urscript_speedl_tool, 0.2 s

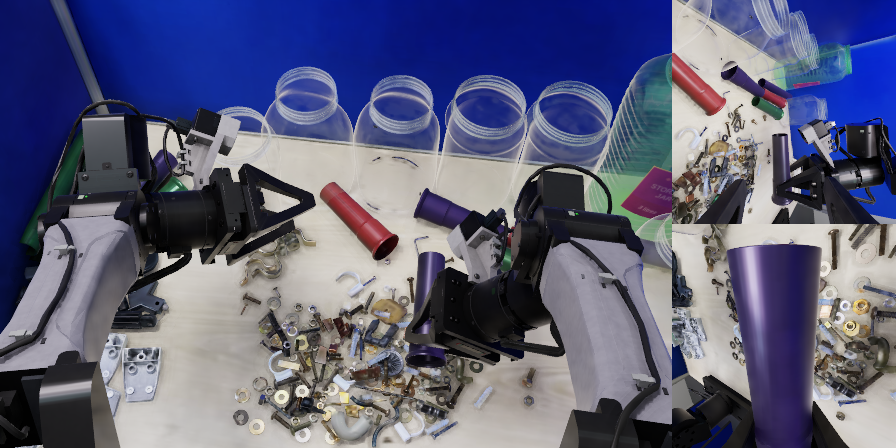R 97 700 302, -54 84 10, 83 54 -8, 32. L -46 615 403, 89 34 31, 40 -91 -15, 57. Camera 811, 0 85 53, 100 0 0

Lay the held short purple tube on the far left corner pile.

speedl(in_tool([0.045, -0.106, 0.040, 0.50, 0.04, -0.18]), a=5) # right
rq_move(255) # right
speedl(in_tool([-0.006, -0.001, 0.004, -0.06, 0.01, 0.04]), a=5) # left
rq_move(100) # left
